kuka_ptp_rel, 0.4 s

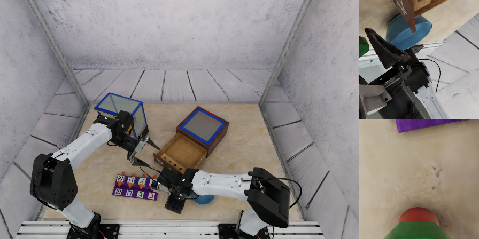R joints 66 89 53 -40 -2 -7, 121 -20 47, 7 24 -97, 96 -30 0, 77. L joints -19 94 77 -67 57 -59, 244 68 195, -23 -81 -54, 68 -53 50, 79. Camera -141 -46 879, 65 0 -76, 0 -100 0

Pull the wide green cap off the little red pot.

R: GRIP(77.6)
L: PTP_REL {A1 -0.12, A2 0.14, A3 0.23, A4 -0.26, A5 0.08, A6 0.28}
L: GRIP(79.5)
